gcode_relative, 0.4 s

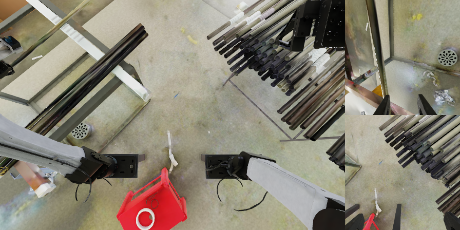R 276 -271 302, 46 1 -89, 0 -100 -1, 95. L 354 625 78, 31 36 -88, -56 -68 -47, 35. Camera 65 -10 539, 23 1 -97, 0 -100 -1

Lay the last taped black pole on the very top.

T2 G91 G1 X28.2 Y34.4 Z-14.1 A1.2 B-1.2 C-0.2 S36.0
